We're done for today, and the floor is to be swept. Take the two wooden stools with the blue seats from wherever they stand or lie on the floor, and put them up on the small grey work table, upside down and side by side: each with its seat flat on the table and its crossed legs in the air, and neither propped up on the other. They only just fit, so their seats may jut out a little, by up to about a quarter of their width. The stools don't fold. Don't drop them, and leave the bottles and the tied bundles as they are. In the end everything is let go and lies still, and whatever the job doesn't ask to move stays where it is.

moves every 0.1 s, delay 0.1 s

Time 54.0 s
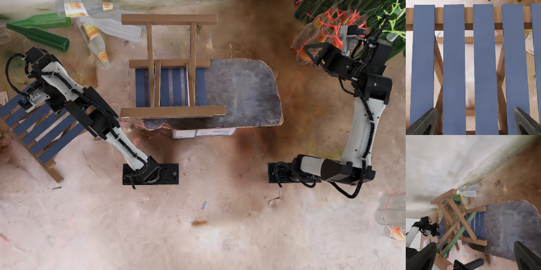C577 R607731367441552561569572505092 L389808340465587466431501573088

L500503496
L499503496
L498503496500499499500
L498502496
L497503496
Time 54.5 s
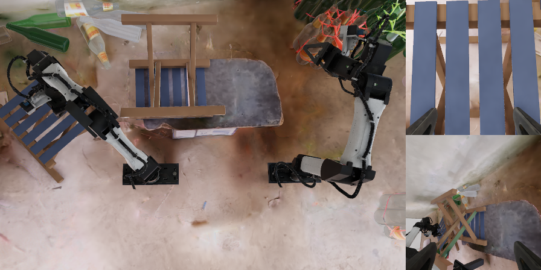C577 R607731367441552561569572505092 L390810339466587464431503572088

L497505496
L497506496
L497507496
L496508497
L496507497
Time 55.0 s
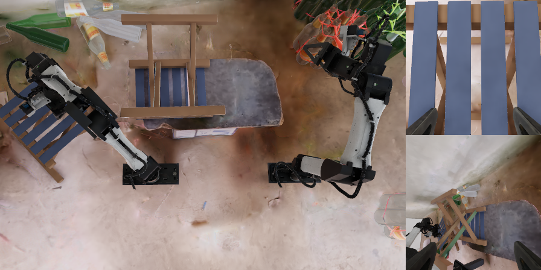C577 R607731367441552561569572505092 L389812337467587464430502571088

L496508498
L496509497
L497509497
L496510497
L496510497
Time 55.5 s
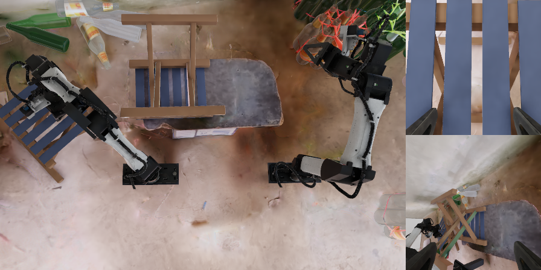C577 R607731367441552561569572505092 L388814336466587464429501571088

L496510498
L496511497
L496513497
L497513497499502498500
L497514496499502498500
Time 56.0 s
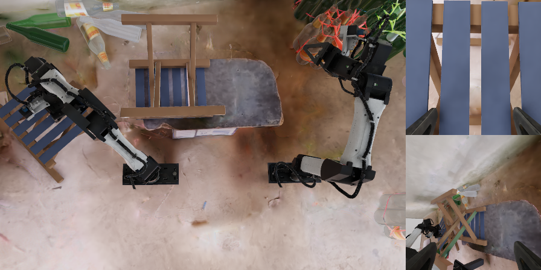C577 R607731367441552561569572505092 L387816335465587465429500571088

L497515497499502498500
L497514497499502498500
L498512498499502498500
L498510499499502498500
L499509499499502497500
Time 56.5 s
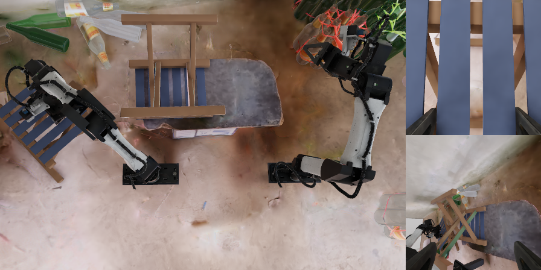C577 R607731367441552562569572505092 L386818334465587465429500571088

L499508499499501497500
L500508499499501497500
L500507499499501498500
L500505500
L500504499
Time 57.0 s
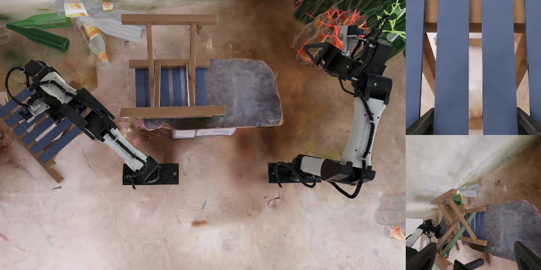C577 R607731367441552562569572505092 L386819334465587465430501571088

L501503499
L501502499
L501502499
L501502499499500498460
L501502499499500498460
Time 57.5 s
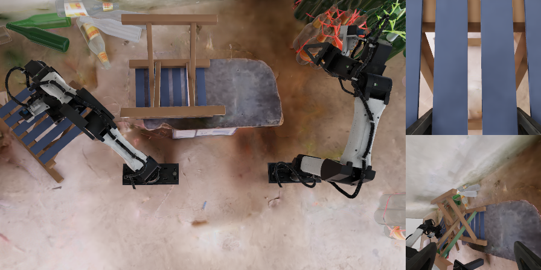C577 R607731367441552562569572505092 L386819334465587465430501572085

L501501500500500499460
L501501499500500499460
L501501499500500499460
hold
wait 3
R500500500500500500484 L501489499
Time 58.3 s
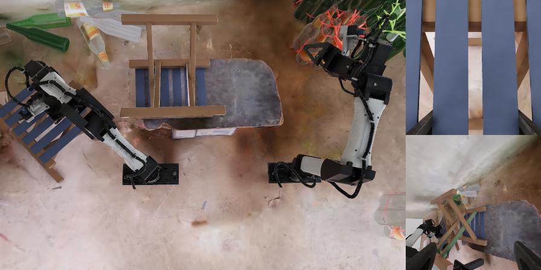C577 R607731367441552562569572505092 L386819334466587465430501572081

R500500500500500500484 L501477500
R500500500500500501492 L501463500
L502449500500501501490
L502445499499502503490
R498500499500500502500 L502432497499503505490
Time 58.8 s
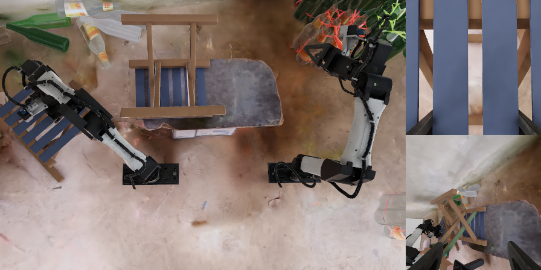C577 R607731367441552562569572505077 L386818335471590467430503571082

R497499499 L500421497500504508490
R497500499 L498424497501504510490
R498501498 L495429497501503512490
R498501498499501503500 L494418498503503515490
R498501497 L494418498503503515490
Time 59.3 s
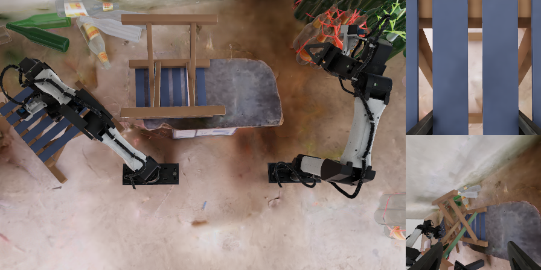C577 R607730368441551562569573505077 L389815335476591467432509573082

R497502497 L493419498503502515490
R498502498 L492422498503502516490
R499502500 L490423498504501517490
R499502500 L489425498504501518490
R499503500 L489425499504501518490
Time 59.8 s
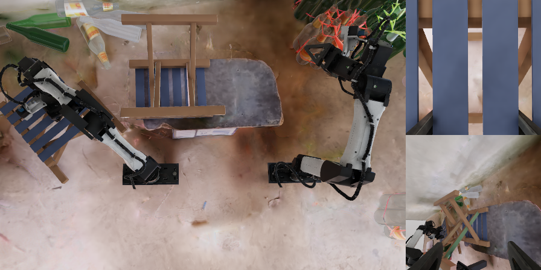C577 R607730367441550563567574505077 L390814335478592467433511574082

R500503500 L489427498504501518490
R499501499500499501500 L490420497505502518490
R498499499501500502500 L491417494506503518490
R497498498 L493418491506504516490
R498498499 L494437492504503513490
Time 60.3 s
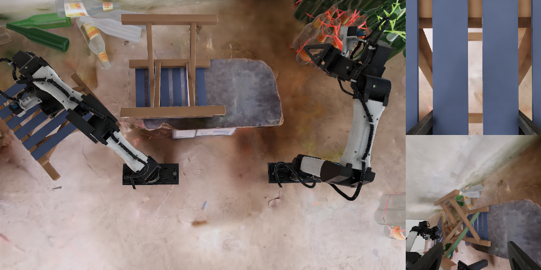C577 R606731367440550562566575504077 L389795335470591473435501576082

R498496499501500502500 L497441491504504512490
R497497499501500503500 L497443489505504511490
R497498498500500504500 L497438487507505512490
R497498498 L495443490507504512490
R498496498501500503500 L495438490510504514490
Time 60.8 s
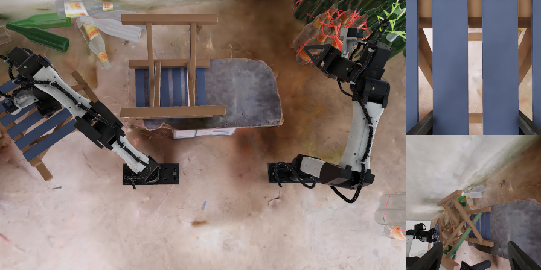C577 R606730366439548563564577504077 L392783332468591474440502580081

R498496498501500503500 L495436491512505514490
R497497498501500503500 L497434491514506514490
R498497499 L496444495513505513490
R498497499501501503500 L498444494513506513490
R498497498501501504500 L499443494514507514490
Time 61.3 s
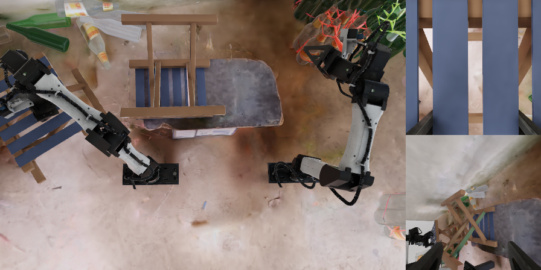C577 R605729365437545563561579504077 L395768325465591481445497584081

R498497497501501505500 L500440494517509514490
R498496498501500503500 L497447498516507514490
R498495499501500504500 L498443499518508516490
R498496500501501504500 L498441501520509517490
R499496499501501505500 L499439502522511517490
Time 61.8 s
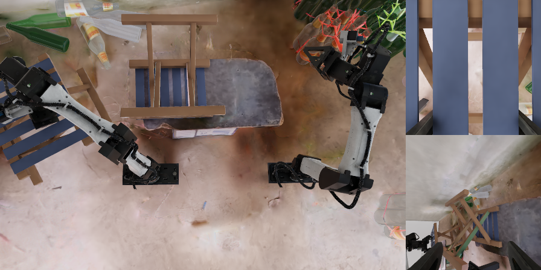C577 R604728364435542564557582504077 L401755318463592490453491588081

R498495498501501506500 L499433505525513520490
R498494498501501507500 L499429509528515522490
R498495499501501505500 L495438515527513522490
R499495499501501506500 L493437522529515523490
R499495499501501506500 L492435528532517524490
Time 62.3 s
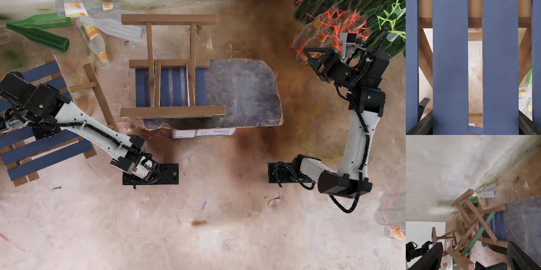C577 R602728363433537564551586504077 L407743311459591504463479590081

R499496499501501507500 L491430535536519524490
R500496500501502505500 L487436536533516524490
R501495501502502506500 L488430540535517526490
R502495502502502504500 L485437540532514525490
R501496501501502505500 L486431545536516525490
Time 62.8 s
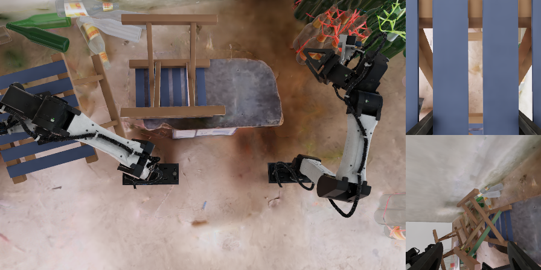C577 R601727362430532564544589504077 L412736311458588521473466590081

R502496502501501503500 L484435543533514525490
R502497502 L482438541531512525490
R503497502 L481441539528511525490
R503498502501502502500 L484432543533514526490
R502498501 L482433542533513526490
